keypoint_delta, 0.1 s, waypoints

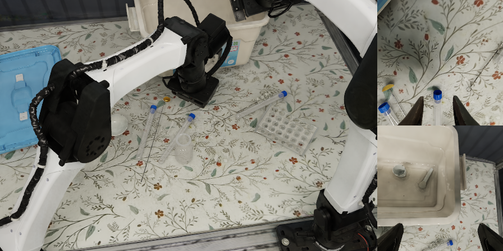R 163 481 650, 0 77 64, 96 -18 22, 90. L 21 653 503, 10 98 18, 86 1 -51, 35. Camera 711, 0 84 55, 100 0 0

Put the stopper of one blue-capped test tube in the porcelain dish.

R541505435468515431442517512 L497498497492502494498503488
